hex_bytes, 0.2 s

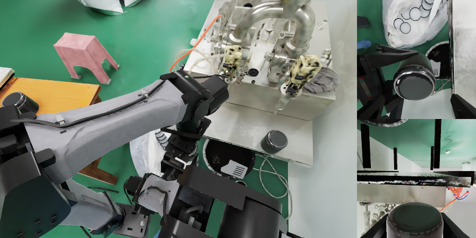R -14 554 176, 44 34 83, -89 1 46, 62. L -6 479 184, 0 100 0, 53 0 85, 91. Camera 582, -7 87 49, 100 8 0

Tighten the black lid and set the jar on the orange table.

8008008008008008008047FB803801800800800004
